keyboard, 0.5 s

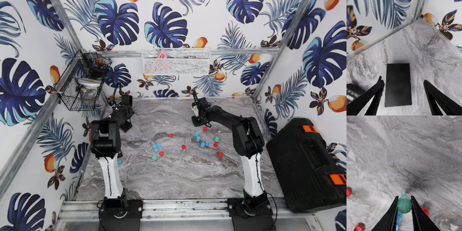R 136 829 613, -21 90 39, 93 6 36, 25. L -352 800 641, -48 76 44, 60 -8 79, 83. Camera 881, -1 77 63, 100 2 0

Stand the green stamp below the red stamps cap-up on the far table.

R> f16 x5 L> f2 w5
